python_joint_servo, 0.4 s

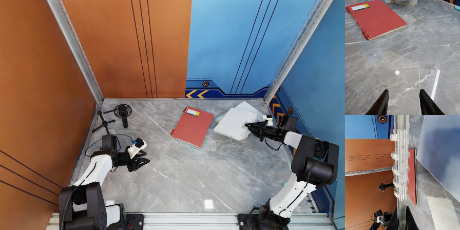R joints -24 109 62 -5 -67 42, 432 -323 129, 59 74 -31, -20 -23 -95, 9. L joints 9 75 38 -34 55 59, 259 209 115, 32 -77 -55, -88 -45 13, 45. Camera -111 77 890, 63 0 -77, 0 -100 0
right.servo_j([-0.414, 1.902, 1.083, -0.079, -1.166, 0.734])
right.gripper.move(0.009)
left.servo_j([0.163, 1.315, 0.662, -0.586, 0.959, 1.021])
left.gripper.move(0.045)

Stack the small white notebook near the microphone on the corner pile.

right.servo_j([-0.428, 2.019, 1.248, -0.014, -0.999, 0.872])
right.gripper.move(0.003)
left.servo_j([0.168, 1.412, 0.713, -0.718, 0.954, 0.916])
